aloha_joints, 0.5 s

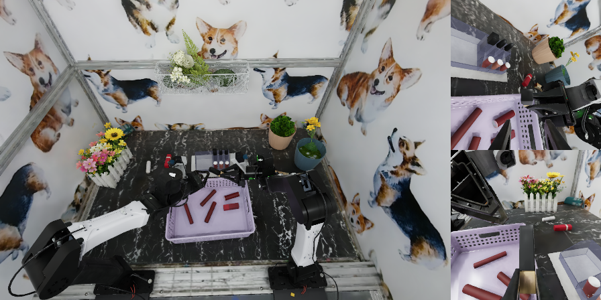R joints 13 108 51 37 -71 -16, 356 -49 152, 5 99 -12, 100 -6 -5, 16. L joints -42 78 43 13 -2 -56, 322 28 197, 72 -58 -38, -11 -64 76, 35. Camera -129 -44 889, 64 -2 -77, -3 -100 0
[-0.725, 1.361, 0.751, 0.225, -0.036, -0.979, 0.38, 0.221, 1.883, 0.888, 0.652, -1.240, -0.279, 0.17]

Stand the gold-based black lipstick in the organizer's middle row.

[-0.767, 1.397, 0.825, 0.134, -0.121, -1.111, 0.38, 0.220, 1.883, 0.886, 0.660, -1.243, -0.276, 0.01]
